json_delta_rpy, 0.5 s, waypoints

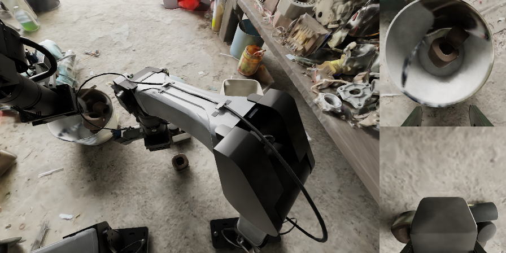R 272 53 90, 0 0 -100, 99 13 0, 46. L 321 279 199, 36 10 -93, 27 -96 0, 54. Camera 60 -10 557, 48 -8 -87, -8 -100 4

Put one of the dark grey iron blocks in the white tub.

{"right": {"position": {"x": 71.0, "y": -131.3, "z": 89.5}, "rotation": {"roll": 9.1, "pitch": -4.1, "yaw": -30.7}, "grip": 0.01}, "left": {"position": {"x": 0.1, "y": 0.0, "z": 0.3}, "rotation": {"roll": 0.0, "pitch": -0.1, "yaw": -0.1}}}
